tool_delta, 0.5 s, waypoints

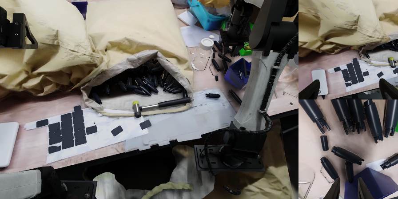R 340 492 556, 9 99 -7, 99 -10 -10, 29. L -306 246 307, -1 87 49, 100 0 2, 94. Camera 553, 0 84 55, 100 -1 0

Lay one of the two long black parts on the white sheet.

R487498545497491501499
